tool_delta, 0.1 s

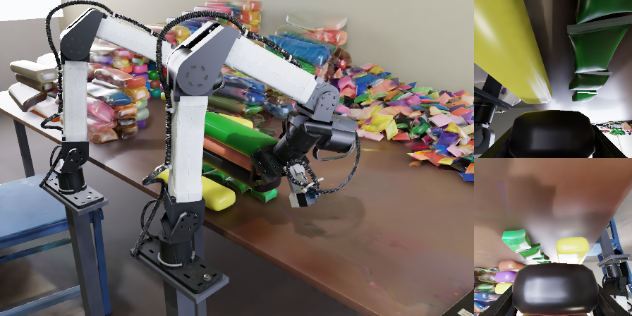R 63 421 860, -41 79 45, -78 -4 -63, 69. L -78 421 1036, 33 83 -45, 79 1 62, 70. Camera 529, 0 40 92, 100 0 0

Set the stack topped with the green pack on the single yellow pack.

R477504518501502494476 L523489483494497500475
